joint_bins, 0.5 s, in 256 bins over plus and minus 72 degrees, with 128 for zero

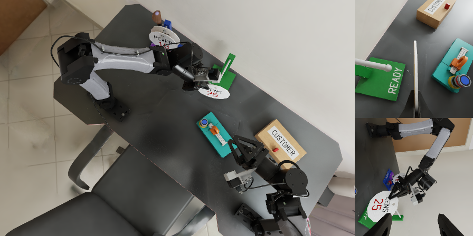R joints 44 58 29 24 -42 -89, 150 -92 268, 6 100 -5, 9 5 99, 62. L joints -38 89 55 -11 24 18, 285 97 136, 26 -71 -66, -92 -38 4, 2. Camera -6 7 952, 15 12 -98, 63 -78 0

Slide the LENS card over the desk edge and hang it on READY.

137 125 128 95 158 174 251 129 132 133 126 130 129 0
